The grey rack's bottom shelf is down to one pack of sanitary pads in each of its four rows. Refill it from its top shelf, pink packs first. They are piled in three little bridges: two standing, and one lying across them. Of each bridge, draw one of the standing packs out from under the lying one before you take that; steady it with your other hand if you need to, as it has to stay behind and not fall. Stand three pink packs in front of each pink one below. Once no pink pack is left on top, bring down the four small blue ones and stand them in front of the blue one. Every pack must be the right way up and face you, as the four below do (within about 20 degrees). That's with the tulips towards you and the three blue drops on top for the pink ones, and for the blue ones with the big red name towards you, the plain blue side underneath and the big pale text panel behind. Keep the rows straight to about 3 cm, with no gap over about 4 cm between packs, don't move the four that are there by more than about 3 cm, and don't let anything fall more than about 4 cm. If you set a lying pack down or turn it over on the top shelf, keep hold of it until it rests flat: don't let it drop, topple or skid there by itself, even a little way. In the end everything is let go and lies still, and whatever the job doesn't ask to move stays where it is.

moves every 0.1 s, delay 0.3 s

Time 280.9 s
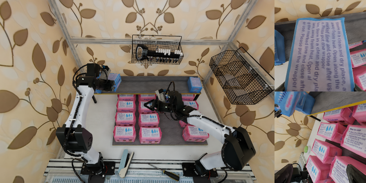C549 R517669365416541536552580530092 L458652391531574560594484471071

R492482536490523513500 L532519501497506494490
R492483537489524513500 L532522501496506494490
R492485537489524513500 L532523501496507494490
R490487538489523512500 L531524502495507494490
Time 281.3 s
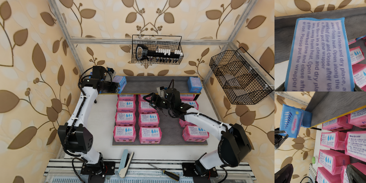C549 R515665373420538546547588507092 L466656391538573556592479466071

R490491536490522511500 L529525502495506494490
R493495530492518508500 L524524503494505495490
R494501525495515505500 L522526503493504496490
R494504522497512503500 L520526504493504496490
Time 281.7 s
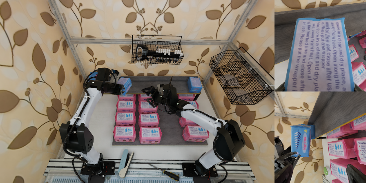C549 R511660383426536558533593485092 L475659390545572553588474459071

R492504520498510502500 L519526503494503497490
R492504518499508502500 L517525502494503497490
R495503515501507501500 L514524502494502497490
R495502513502506500500 L514522502494503497490
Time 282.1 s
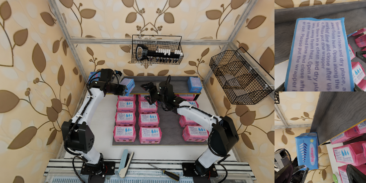C549 R510659388430536562527593476092 L479661390549571550586472457071

R494502513503505499500 L515524502494503497490
R492502514503504499500 L516525501493503498490
R493504513503504499500 L516525501493503498490
R495504511503504499500 L514523501493502498490
